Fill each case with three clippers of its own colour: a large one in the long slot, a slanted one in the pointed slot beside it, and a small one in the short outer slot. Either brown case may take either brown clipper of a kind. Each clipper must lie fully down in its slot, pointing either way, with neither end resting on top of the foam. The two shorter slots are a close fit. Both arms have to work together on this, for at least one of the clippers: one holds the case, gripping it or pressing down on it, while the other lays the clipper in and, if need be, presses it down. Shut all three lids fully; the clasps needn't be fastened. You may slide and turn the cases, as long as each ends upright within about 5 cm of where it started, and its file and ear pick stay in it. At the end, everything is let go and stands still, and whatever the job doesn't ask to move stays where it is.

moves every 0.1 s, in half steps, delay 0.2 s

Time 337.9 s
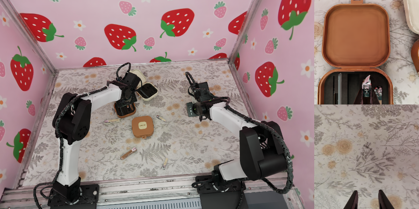C556 R542695373492585552599500516029 L454707395483588544593500536011

hold
hold
hold
hold
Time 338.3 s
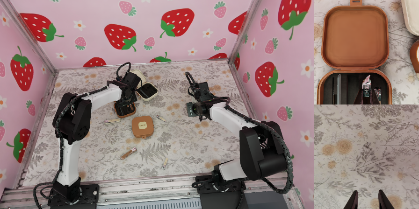C556 R542695373492585552599500516029 L454707395483588544593500536011

L498506502
L496510504
L496514504
L498516502
L502514500
L506512494
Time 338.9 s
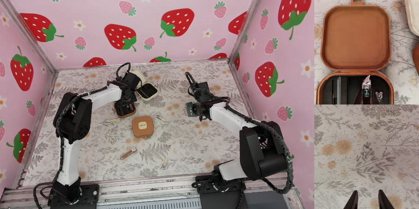C556 R542695373492585552599500516029 L454708396483588544593500536011

L507512490
L507512484
L507512480
L507510474
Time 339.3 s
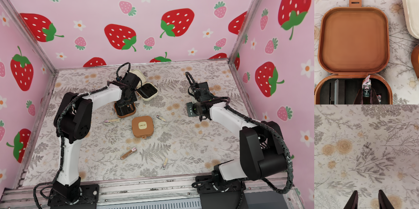C556 R542695373492585552599500516029 L454709397483588545593499536011

L508508470
L512506469
L512500471
L512494473
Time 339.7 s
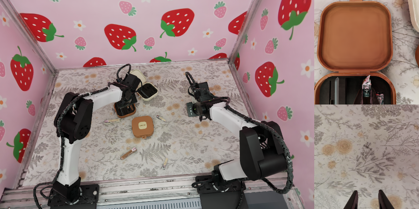C556 R542695373492585552599500516029 L454710395483588543593501536011

L512494471
L514496467
L514496469
L512496471
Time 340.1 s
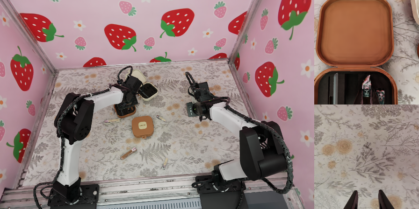C556 R542695373492585552599500516029 L455711394482588545593501537011

L509496474
L507496474
L507496474
L507496474
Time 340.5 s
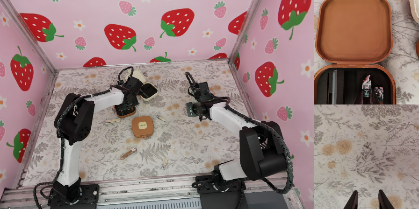C556 R542695373492585552599500516029 L455711393481587545593501537011

L507496478
L505496486
L502494494
L500494500
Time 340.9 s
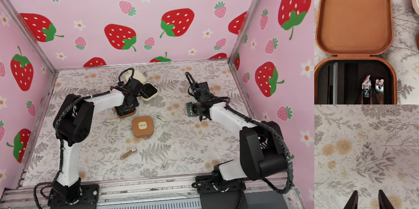C556 R542695373492585552599500516029 L456711391482588544593501536011

L500494502
L500494502
L500494504
L500494504
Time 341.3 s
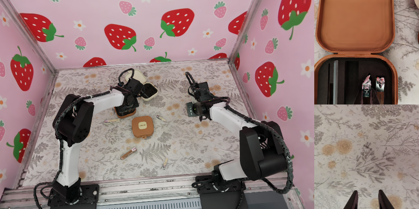C556 R542695373492585552599500516029 L456711390483589543593501536011

L500496504
L500496504
L500498504
L500498504
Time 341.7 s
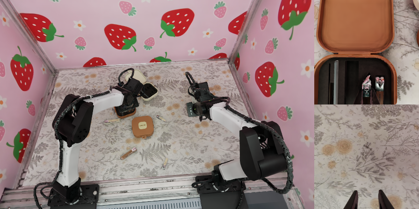C556 R542695373492585552599500516029 L456711389483589543593500536011

L500498504
L500498504502502500514
L500498504502502500505
L500496502
L500498498
L498496496
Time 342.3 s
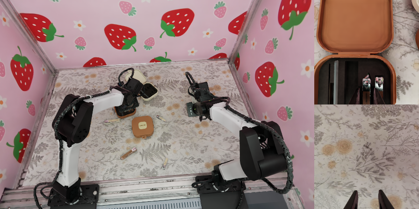C556 R542695373492585552599500516029 L456710390483588544593500536018

L496494494498502504500
L496478494496502504500
L496462492494504504500
L507426484496518500500
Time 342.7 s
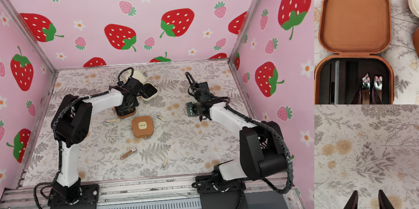C556 R542695373492585552599500516029 L457709390484588544593499536016

L519396477500532496500
L526386437496558496506
L532394400492580496506
L530440353484598503510
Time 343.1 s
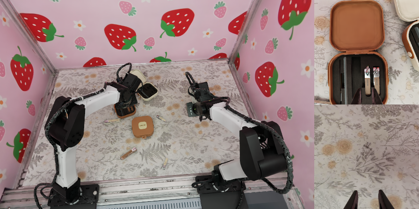C556 R542695373492585552599500516029 L456701388486589544595499532016

L529478331479608509507
L528514325479610513509
L528530327481610513506
L527546337483606513505
